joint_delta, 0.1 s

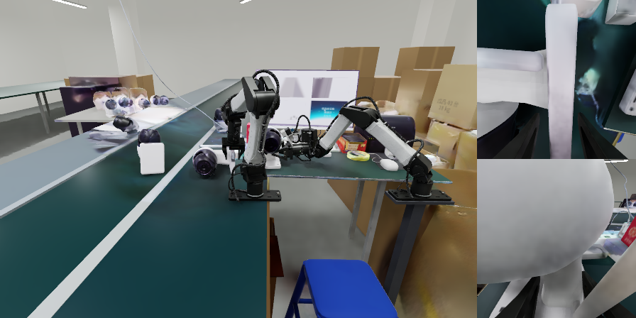R joints 46 145 85 54 -44 -5, 329 209 60, -1 100 -8, 100 1 1, 58. L joints 23 76 47 -47 2 15, 241 407 63, 24 7 -97, 14 -99 -4, 55. Camera -857 344 489, 93 3 -37, 3 -100 0

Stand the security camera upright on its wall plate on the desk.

R499498501507496505459 L500500500500500500499
